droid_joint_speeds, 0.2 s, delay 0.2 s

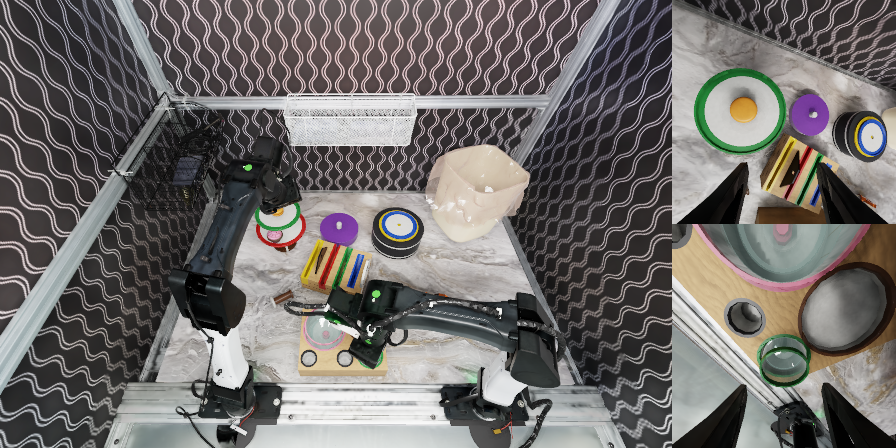R joints 72 98 82 -76 0 11, 99 -19 121, -1 -2 -100, 87 -50 1, 66. L joints -12 108 120 -69 1 -30, 445 203 271, 52 -12 -84, 22 -94 28, 60. Camera -130 56 870, 63 1 -77, 1 -100 -1

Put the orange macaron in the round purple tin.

[0.00, 0.00, 0.00, 0.00, 0.00, 0.00, 0.27, 0.03, 0.10, 0.01, 0.04, -0.16, 0.18, 0.34]
